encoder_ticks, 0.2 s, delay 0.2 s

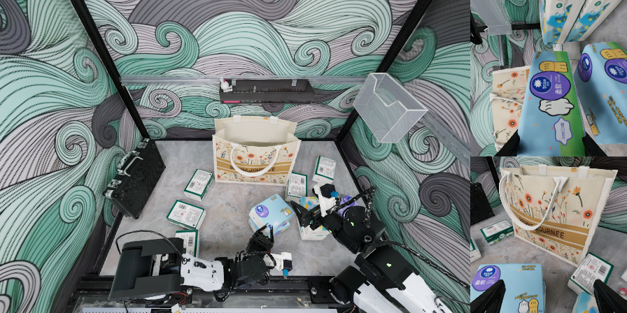R joints 30 31 31 -17 1 1, 235 -173 244, 84 47 -28, 48 -88 -1, 94. L joints -83 97 32 50 -52 83, 169 -59 134, 84 -51 -16, -10 15 -98, 49. Camera -58 59 802, 65 0 -76, 0 -100 0
2391,2403,2397,1859,2057,2059,94,1099,3148,2408,2616,1452,2990,49

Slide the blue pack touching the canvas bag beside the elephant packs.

2383,2395,2396,1867,2042,2050,93,1095,3220,2385,2758,1431,2983,10
